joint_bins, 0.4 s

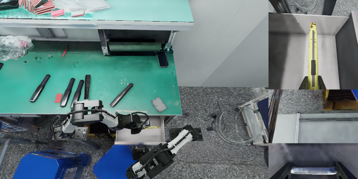R joints 123 151 76 -44 37 -47, -64 -82 -157, 71 0 -70, 0 100 1, 65. L joints -82 122 51 26 4 5, 52 -99 -45, 2 -70 -71, -100 -3 0, 14. Camera -168 -17 951, 45 -2 -89, 0 -100 2

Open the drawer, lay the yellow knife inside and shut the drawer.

128 128 128 128 128 128 126 128 172 135 164 128 127 0
